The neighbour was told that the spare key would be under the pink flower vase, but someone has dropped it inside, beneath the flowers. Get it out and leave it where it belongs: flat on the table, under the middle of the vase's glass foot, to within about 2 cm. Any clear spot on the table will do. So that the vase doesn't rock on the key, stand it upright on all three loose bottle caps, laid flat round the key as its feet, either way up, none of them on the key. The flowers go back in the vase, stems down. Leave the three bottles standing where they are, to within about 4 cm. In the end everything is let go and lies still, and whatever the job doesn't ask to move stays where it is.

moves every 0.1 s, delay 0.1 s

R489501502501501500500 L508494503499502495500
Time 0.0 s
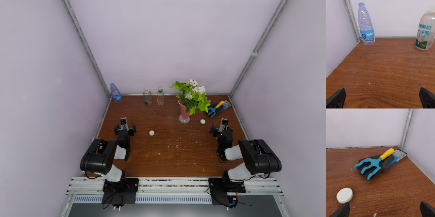C551 R602695373524523594597493477091 L434693374478519596598507521091

R479502504502502500500 L516489505498503490500
R467502507504503500500 L524481508499505486500
R465497510507506501500 L528477511499505483500
R467491512510508502500 L527484510496505482500
R469489511511510502500 L527488509494505481500
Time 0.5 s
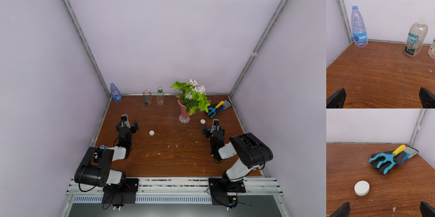C551 R588699375521525595598490481091 L441686376485521597599495517091

R470490510510511503500 L527489508494506481500
R470492509510511503500 L528487508494506481500
R469494509509511503500 L529484508495506481500
R469497508509511503500 L530481508495506481500
R469498507508510503500 L529479508496506481500
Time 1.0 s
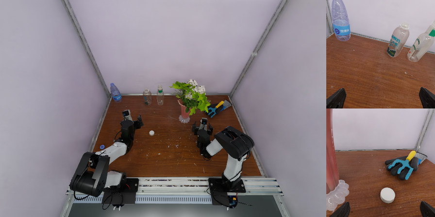C551 R571699379525517595597491476091 L451681380497529596596475510091

R468498506508510503500 L529478508497506480500
R468498506507510502500 L529478508497506480500
R467500506507510502500 L530477508497506480500
R467502506506509502500 L530476508497506480500
R467505505505509501500 L531476509497506480500
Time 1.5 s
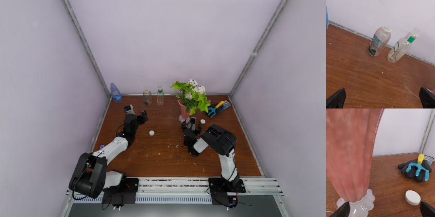C551 R554699383531509595595495469091 L462673383511532594589454505091

R467505504504508500500 L530479509496506481500
R471505504503508500500 L534478510496507479500
R474506503502507499500 L537476511495508477500
R485507501501506498500 L530479508497507481500
R495508499499505497500 L531477509497507481500
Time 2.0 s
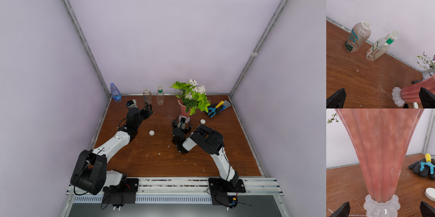C551 R539699387536503593593501464091 L473665387525531592575434501091

R502507497498504496500 L534476509496507479500
R502505498499503497500 L530478509497506482500
R501505498499502497500 L532474509497507481500
R500505498 L533473509497507479500
R500504499 L529476508498506482500
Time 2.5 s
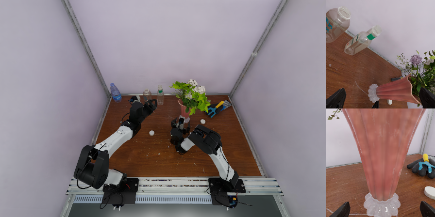C551 R539700386539503592592498461091 L484658390538527588559419499091

L532474508498507480500
L533471509498507478500
L529471510499506481500
L532466510500507480500
L533464510500507478500
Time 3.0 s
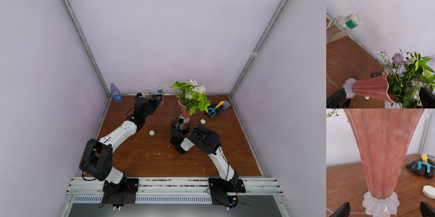C551 R539700386540502592592498460091 L495652393549523584540408501091

L529467509501506481500
L528468508501506481500
L525470507501505483500
L524470508501505483500
L522472506502505485500
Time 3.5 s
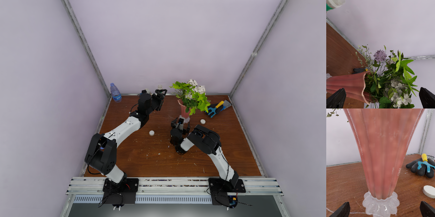C551 R539700386540502592592498460091 L504645397558515580521402503091

L516476504502504488500
L514478504502504490500
L513479504503503491500
L513479504503503491500
L513480503503503492500
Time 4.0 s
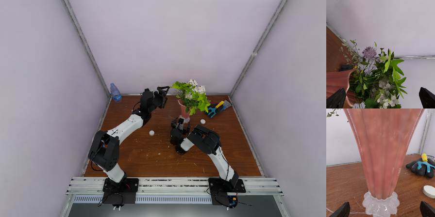C551 R539700386540502592592498460091 L509642398562510578510401504091

L513480503503503492500
L513479503503503492500
L511481503503503493500
L508484502503502495500
L506486501504502496500
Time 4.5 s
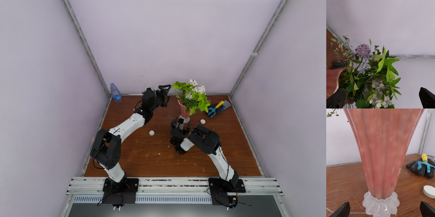C551 R539700386540502592592498460091 L512639399563507577504400505091

L505487501504502497500
L505487501504502497500
L505488501504501497500
L504489501503501498500
L503491500
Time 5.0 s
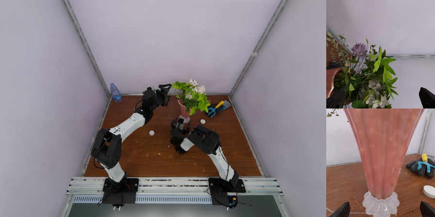C551 R539700386540502592592498460091 L513638399564504577502400504091

L501495500
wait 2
L500502500
L500502500
L500502500
L500502500
L500502500
L500502500
L500502500
hold
R503501507 L506503507
R506502514502500499500 L512503514
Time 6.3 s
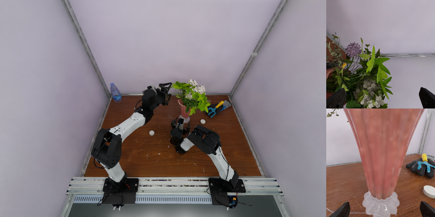C551 R539700386540502592592498460091 L513635399565502576501400502091

R511503524504500499500 L520504524500501500500
R515504531505500498500 L524504530
R513500525505500499500 L518503523
R511496525505499499500 L518502523
R509494526506498499500 L519502524499500501500
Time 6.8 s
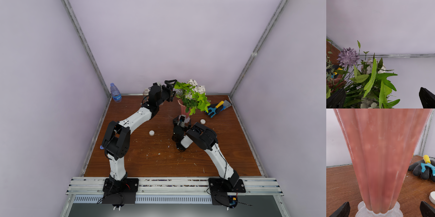C551 R544704395541499591591497459091 L522637409566501575500400501091

R507495525505498499500 L520500526
R509498522503499499500 L517504523
R509497517 L513508518
R506496515 L511507516
R503498511 L507508511497499501500
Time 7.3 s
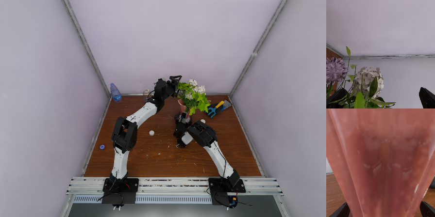C551 R546703403541495591591498459091 L530635417568500574499400500091

R501500507 L504510506497499502500
R501503503 L502510502497499502500
R501503502 L501510502497499501500
R501503502499499498460 L501510502498499501460
R502503502499499498460 L501510502498499501460
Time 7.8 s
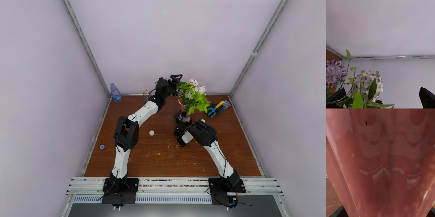C551 R546702405540494591592500460081 L531636419567501574500400501081

R502503502499500499460 L501504501499499500460
R502502501499500499460 L500495499501499500460
R502502501500500499460 L500495499502500500460
R502502501500500499460 L499495499502500500460
R502502501 L499495499502500499460
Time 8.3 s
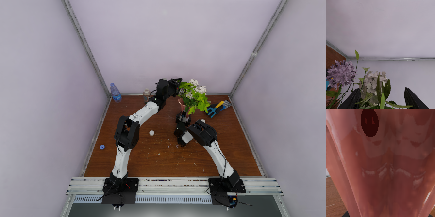C551 R546702405540494592592499460068 L531639420567504574501400504054

R502502501 L499495499
R502502501 L499495499
R502502500 L499495499
R502502500 L500496499
R501502500 L500496499
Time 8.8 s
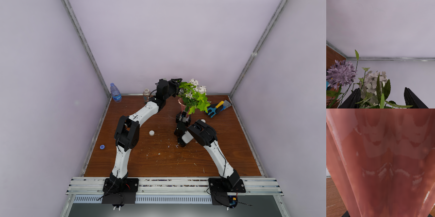C551 R546702405539493592592499461068 L531639420566503575501400503054

R501502500 L500486499
R501502500 L501476499
R501502499 L500462496
R501502500 L499448494502500498490
R501502500 L498449493504501497490
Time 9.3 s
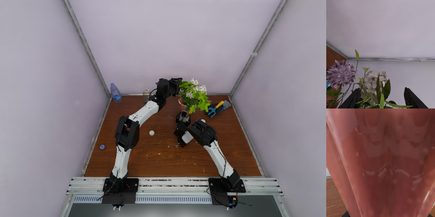C551 R546702405539493592592500461068 L531638420566506575503400505054

R501502500 L496439487507501495490
R501503500497500498490 L495430482510502493490
R501502500497500498490 L493422478512502492490
R500502499 L490421474511502492490
R501501499 L487423473511501492490
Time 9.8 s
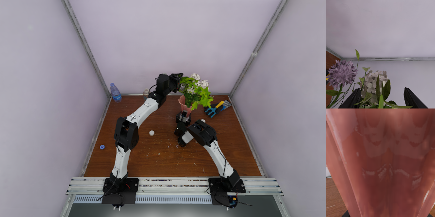C551 R546702405539493592592499461068 L531626418566501575501400501054

L486428474510501493490
L486431474509501493490
L486433474508500493490
L486435474508500494490
L485436473507500494490
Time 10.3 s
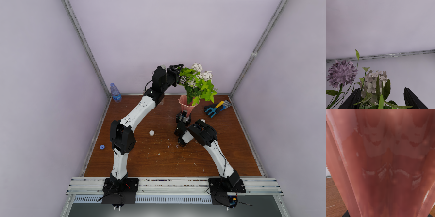C551 R547702405538493592592499461068 L528606412566488574494401489053

L483435473508500493490
L482438474507500494490
L470450478504496495490
L458462482501493497490
L455473485499492498490
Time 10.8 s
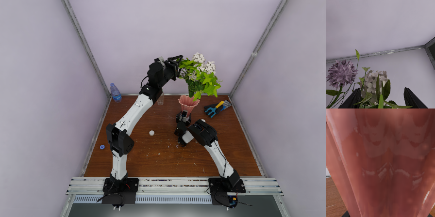C551 R547702405538494592592499462068 L525589405565478572489402481053

L449482491497489498490
L444491498495486499490
L444499502493486500490
L443500502493485500490
L443499500493485499490
